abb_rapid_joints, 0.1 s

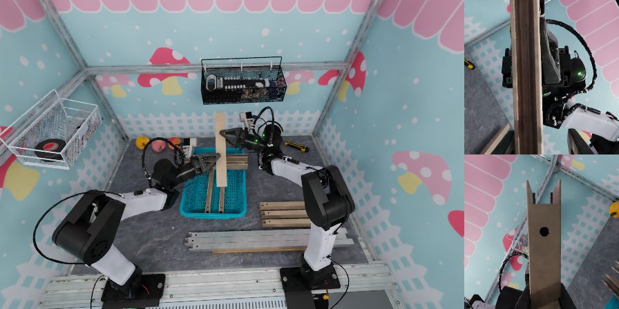R joints 19 108 72 50 -53 74, 437 -13 310, 29 95 13, 47 -2 -88, 20. L joints -27 96 45 67 41 -72, 350 9 274, 37 -91 19, -49 -1 87, 44. Camera -90 -22 795, 65 -3 -76, -4 -100 1
T_ROB_R: MoveAbsJ [18.7,108.1,71.9,50.0,-53.2,73.7], vmax, fine, tool0;
T_ROB_R: g_MoveTo 19.5;
T_ROB_L: MoveAbsJ [-26.8,95.9,44.6,66.7,40.6,-72.5], vmax, fine, tool0;
T_ROB_L: g_MoveTo 44.1;

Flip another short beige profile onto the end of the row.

T_ROB_R: MoveAbsJ [13.7,102.7,69.9,40.2,-64.1,62.8], vmax, fine, tool0;
T_ROB_R: g_MoveTo 0.0;
T_ROB_L: MoveAbsJ [-21.9,93.8,44.2,61.2,47.8,-64.2], vmax, fine, tool0;
T_ROB_L: g_MoveTo 44.3;
